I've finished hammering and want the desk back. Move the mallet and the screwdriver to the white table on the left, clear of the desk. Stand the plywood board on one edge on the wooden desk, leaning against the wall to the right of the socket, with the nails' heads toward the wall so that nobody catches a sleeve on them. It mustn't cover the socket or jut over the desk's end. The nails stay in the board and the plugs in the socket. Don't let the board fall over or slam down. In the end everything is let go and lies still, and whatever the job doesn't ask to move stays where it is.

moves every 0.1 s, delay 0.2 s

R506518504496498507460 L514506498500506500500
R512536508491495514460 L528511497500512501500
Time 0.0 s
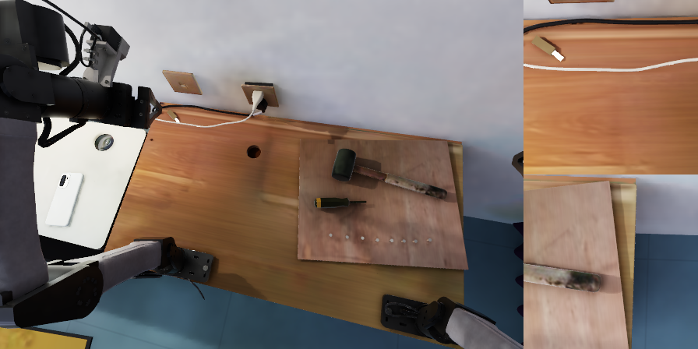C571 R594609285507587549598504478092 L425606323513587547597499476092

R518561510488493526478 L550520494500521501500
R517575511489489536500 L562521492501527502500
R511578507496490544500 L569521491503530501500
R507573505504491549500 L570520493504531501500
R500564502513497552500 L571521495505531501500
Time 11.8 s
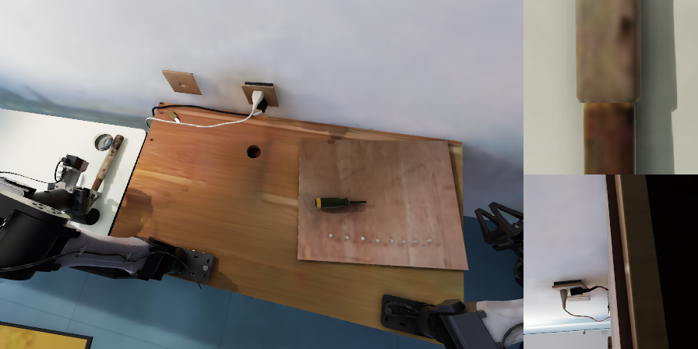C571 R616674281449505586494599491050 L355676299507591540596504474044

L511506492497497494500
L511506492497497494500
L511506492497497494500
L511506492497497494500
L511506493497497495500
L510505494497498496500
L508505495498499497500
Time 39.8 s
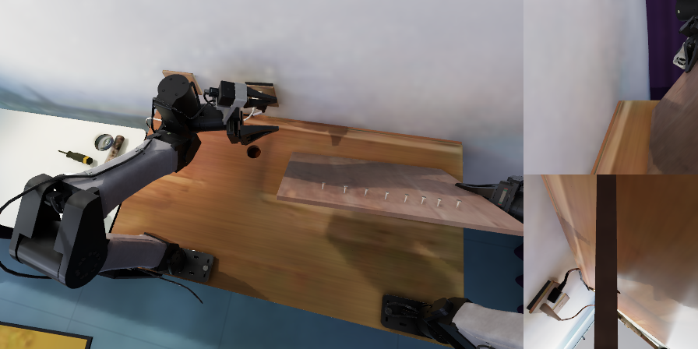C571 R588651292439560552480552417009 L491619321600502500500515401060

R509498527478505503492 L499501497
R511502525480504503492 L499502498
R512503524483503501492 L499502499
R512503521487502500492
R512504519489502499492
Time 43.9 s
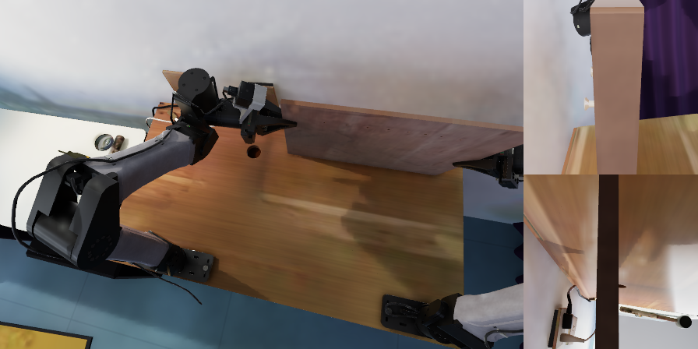C571 R589650304436572527475513404020 L501617315598500479480515403009

R500492499501500501513 L502493499
R502490497500500502506 L501494498
R506490496 L501494498
R520490491500505503500 L500495498503501499492
R531490485499510504500 L500495498503501499492
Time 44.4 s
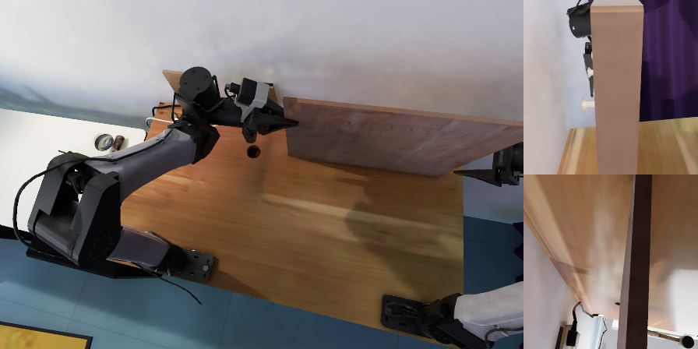C571 R594652307439574529474516405059 L502617315598500479479512403009

R534488474504509500500 L501495504500501499492
R530486467508505496500 L501496510498500500492
R516484463512498491500 L503497517495500501492
R506480462516493487500 L502498522492500501492
R503476465519490484500 L502499526490500502492
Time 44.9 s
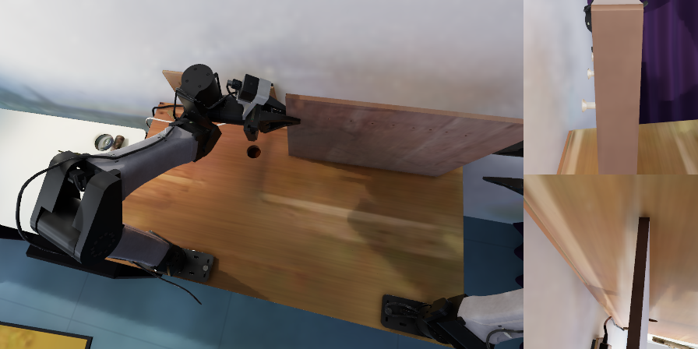C571 R611654299447575540462521410059 L503616317598500478478510403009

R504476467521489483500 L501501528488499502492
R500482477515491488500 L500502528488499503492
R494485487510492493500 L500502527488499503492
R489487495507493496500 L500503525490499502492
R486487496505495498500 L499503523490499502492
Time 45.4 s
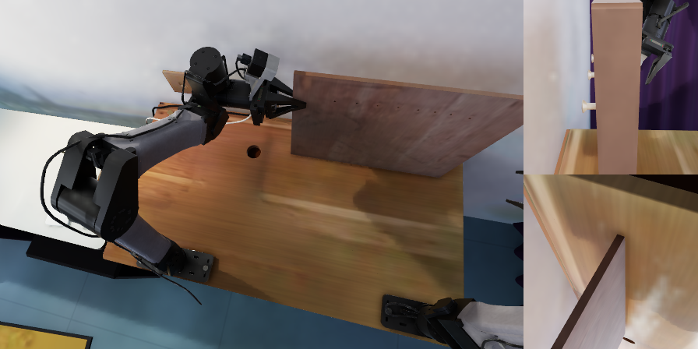C571 R616649288457576550472541413059 L506616326597499477477496403009

R486487496504496499500 L497503516493499502492
R486486496504497500500 L496502509497499501492
R488487497503497500500 L495503505499499501518
R489491498502498502500 L495504504499499500518
R490495498500499504500 L494506507499495500520
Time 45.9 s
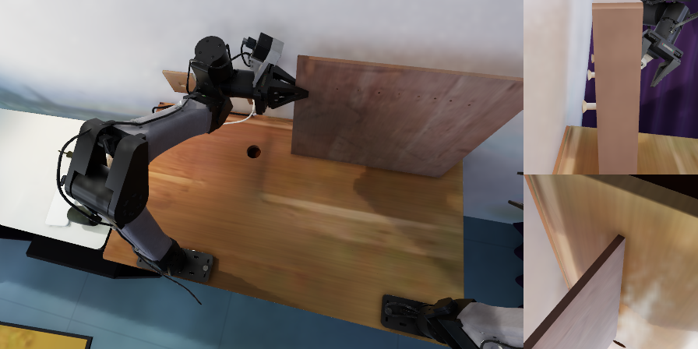C571 R615647288459576551477546414059 L508617331597499477477488403011

R491498499499500505500 L494510510498491501506
R494498499500500504500 L494515515498485501512
R496499500 L493518519498480502510
L492519521498477502509
L491514521499476501500
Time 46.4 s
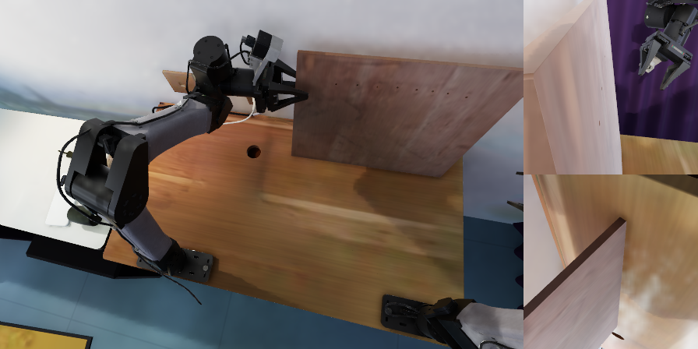C571 R613646287456574551477546414059 L508617334599498484484487402039

L491511520501476501500
L491509519502477501500
L492506517503479501500
L492506516504480501500
L491506513504484501500
